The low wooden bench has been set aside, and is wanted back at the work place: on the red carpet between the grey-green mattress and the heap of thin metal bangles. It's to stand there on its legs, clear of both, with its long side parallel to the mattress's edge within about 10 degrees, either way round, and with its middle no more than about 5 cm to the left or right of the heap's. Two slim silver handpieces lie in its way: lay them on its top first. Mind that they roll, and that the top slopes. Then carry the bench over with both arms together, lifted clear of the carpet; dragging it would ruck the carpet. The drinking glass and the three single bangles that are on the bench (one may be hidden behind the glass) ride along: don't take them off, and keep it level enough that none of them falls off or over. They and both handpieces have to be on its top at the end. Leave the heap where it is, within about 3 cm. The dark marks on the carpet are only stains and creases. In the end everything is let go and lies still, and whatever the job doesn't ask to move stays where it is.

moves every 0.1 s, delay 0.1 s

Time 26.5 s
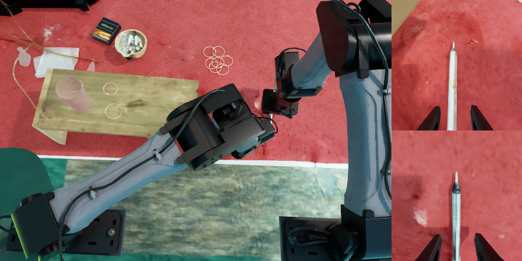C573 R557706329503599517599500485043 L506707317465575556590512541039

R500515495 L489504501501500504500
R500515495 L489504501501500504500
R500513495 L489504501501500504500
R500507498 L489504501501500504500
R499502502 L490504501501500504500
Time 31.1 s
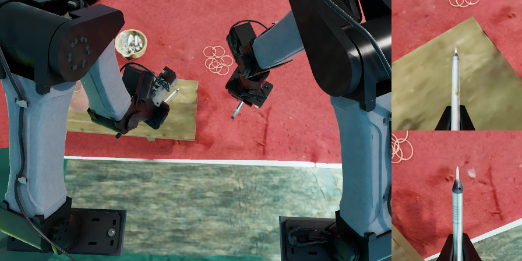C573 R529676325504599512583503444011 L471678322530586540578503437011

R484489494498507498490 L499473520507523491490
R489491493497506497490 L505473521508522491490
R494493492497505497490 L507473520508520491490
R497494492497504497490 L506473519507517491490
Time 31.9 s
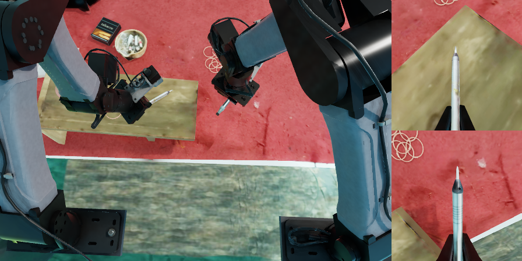C573 R521674325503599512577505437011 L462678324543585530560498420011

R498498490496501496490 L506474519507510493490
R499498491496501496490 L507475519507509492490
R501499491496500496490 L510475518507507492490
R504500490496500496490 L513475517507506493490
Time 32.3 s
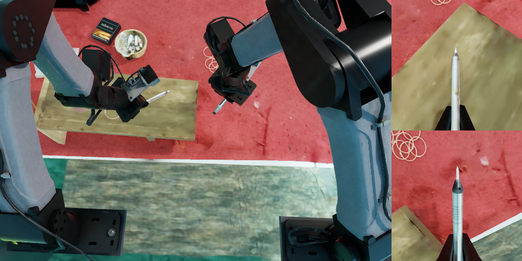C573 R519673326503599512577506436011 L460678325545585528556498417011

R505500490496500496490 L514475515506505493490
R505500490496500496490 L514475516507504493490
R505500490496500496490 L514475517507504493490
R505500490496500496490 L513475518507504493490
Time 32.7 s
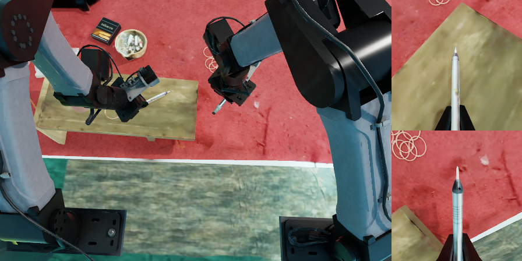C573 R519673325503599512577505436011 L460678324545585527555497417011

R505500490496500496490 L513475518507504493490
R504500491497500497490 L513475519507503493490
R503500493497499497490 L513475519507503493490
R503500493497499497490 L513475519507503493490
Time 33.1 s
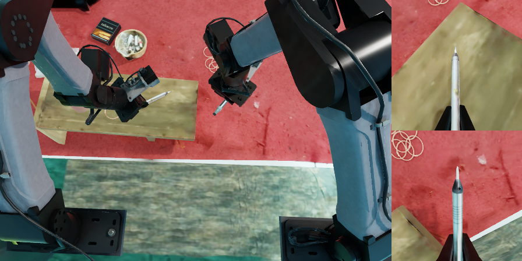C573 R520673325504599511576504436011 L460678324545585527555497417011

R503500493497499497490 L513475519507503493490
R502500493497499497490 L513475519507503493490
R502499494498499497490 L513475519507503493490
R502499494498499497490 L512476518507503494490
R502499494498499498490 L509482513506502495490
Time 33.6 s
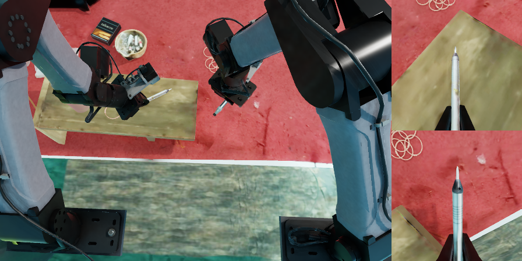C573 R520673325504599511577504436011 L462674328549582530554499416011

R503499494498500498490 L506491506503501497490
R503499494498500498490 L504497501
R502499494498500498490 L504498501
R503499494498499498490 L503498501
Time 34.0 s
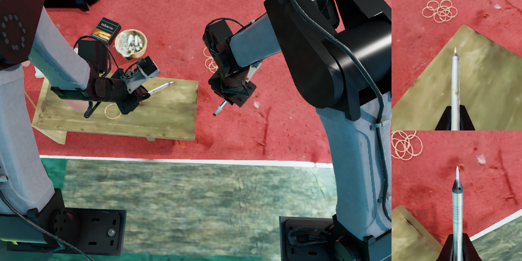C573 R520673324505599511576503436011 L463673328550581530553499415011

R503499494498499498490 L503498501
R503499494498499498490 L503498501
R503499494498499498490 L503498501
R503499494498499498490 L503498501
R503499495498499498490 L502498501
R502500495498499498490 L502498501
R501499496 L502498501
R501499497 L502498501
R500499498 L501498501
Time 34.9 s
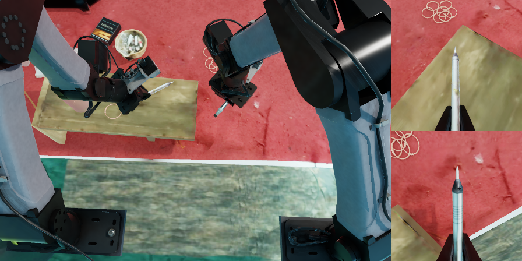C573 R520673323506599510577502436011 L463672328550581530553498415011

L501498501
L501498501
L500505501
L499511500
L499517499
L498524497
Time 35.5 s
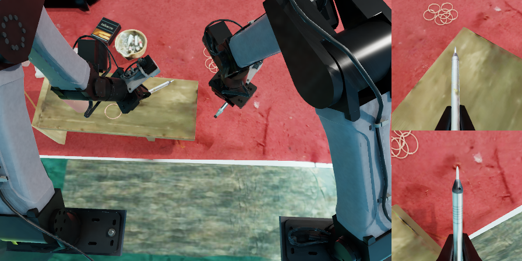C573 R520673323506599509577501436011 L463672330551580532553501415011

L498527495
L498523497
L499517500
L499515501
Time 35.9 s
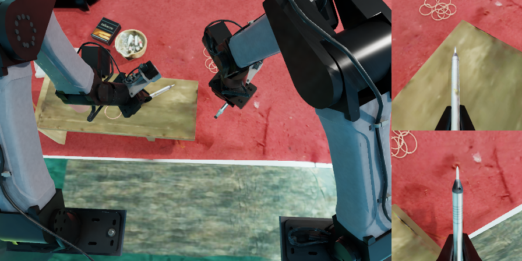C573 R521673323507599509577501436011 L463677329551580531553499415011

L499513499500500500514
L499512497499500500506
L498510496498500500521
L498509495498500501513
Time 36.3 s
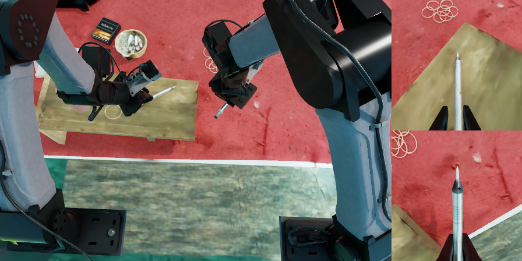C573 R521673323507599509577501436011 L463677330552579532553501415025

L497504494497500501509
L497499495
R497500500 L496487492497499501500
R494500499500501500490 L495475490497499501500
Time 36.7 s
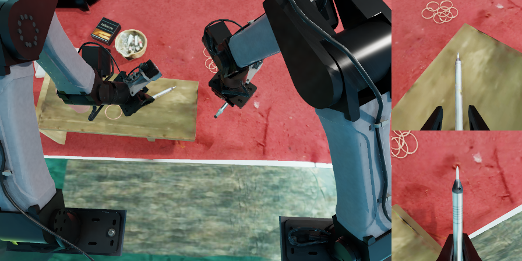C573 R520673323506599509577501436011 L463676330552579533553501415033

R488500498500503500490 L491471476496497501500
R484500497499504500490 L487476463494495501500
R486502496499505500490 L486489460492494501500
R486505493498507500490 L484495457492493501500
